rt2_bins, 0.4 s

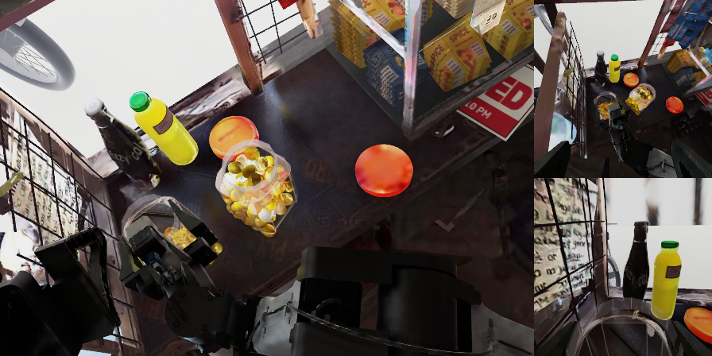R 320 217 138, 94 35 4, 35 -94 0, 81. L 175 199 425, 78 -10 -62, -4 -99 11, 92. Camera 16 -8 744, 46 7 -88, -24 -95 -21

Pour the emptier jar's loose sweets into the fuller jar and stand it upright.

0 128 128 128 127 128 128 144 128 128 128 128 128 128 0
